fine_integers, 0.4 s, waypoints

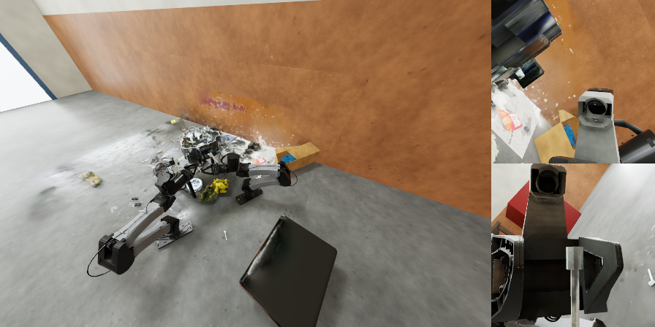R 125 -14 290, 29 95 8, 61 -12 -79, 4. L 158 13 318, 44 -89 13, -56 -15 82, 50. Camera -491 77 903, 61 -38 -69, -52 -85 0
12513,-1405,29002,-15143,-2825,-7675,351,15809,1285,31801,14925,-1069,8649,5000

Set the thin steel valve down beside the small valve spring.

12525,-1419,29043,-15140,-2817,-7715,0,15797,1279,31801,14924,-1075,8644,0
